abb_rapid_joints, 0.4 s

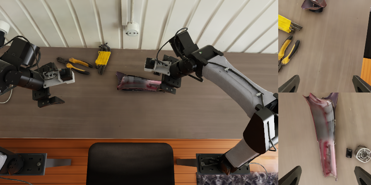R joints 31 105 83 -52 -20 -48, 318 -143 110, 4 43 -90, 99 -15 -2, 91. L joints -23 83 69 -59 24 53, 254 223 154, 7 -46 -89, -98 -18 2, 91. Camera 18 -13 865, 31 -6 -95, 0 -100 6
T_ROB_R: MoveAbsJ [30.5,105.2,83.3,-51.7,-19.7,-48.0], vmax, fine, tool0;
T_ROB_R: g_MoveTo 90.7;
T_ROB_L: MoveAbsJ [-23.5,83.2,68.6,-59.3,23.9,53.2], vmax, fine, tool0;
T_ROB_L: g_MoveTo 91.4;

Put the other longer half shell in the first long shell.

T_ROB_R: MoveAbsJ [28.6,99.4,78.3,-51.8,-20.8,-50.1], vmax, fine, tool0;
T_ROB_R: g_MoveTo 91.5;
T_ROB_L: g_MoveTo 92.0;
